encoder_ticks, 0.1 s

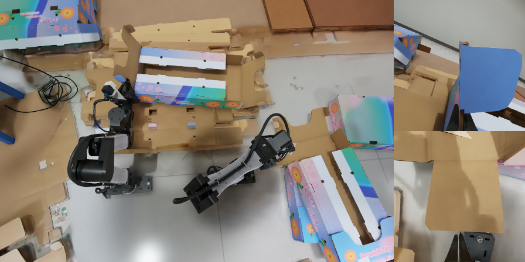R joints -62 37 35 -69 6 18, 52 -358 114, 8 -35 -93, -98 -17 -2, 0. L joints -7 84 19 74 -2 -24, 388 192 232, 98 -7 16, -13 -90 41, 3. Camera -151 -29 1017, 36 -6 -93, -8 -100 3
1347,2467,2452,1264,2114,2250,0,1973,3006,2260,2895,2025,1773,3

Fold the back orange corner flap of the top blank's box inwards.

1366,2411,2388,1321,2146,2270,0,1973,3006,2260,2895,2025,1773,0
